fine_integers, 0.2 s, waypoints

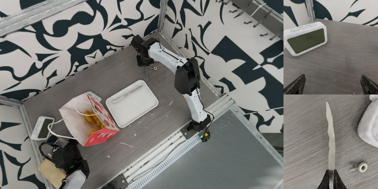R 515 -269 54, 21 -12 -97, -42 -91 2, 8. L 380 357 68, 90 19 -40, 22 -98 3, 92. Camera 149 -1 750, 26 -18 -95, -56 -83 0
51470,-26900,5398,29792,-6517,3616,778,38048,35717,6762,-25283,-3048,-16679,9200

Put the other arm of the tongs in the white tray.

51494,-26923,6421,29948,-6338,3816,222,38050,35717,6767,-25280,-3045,-16681,9200
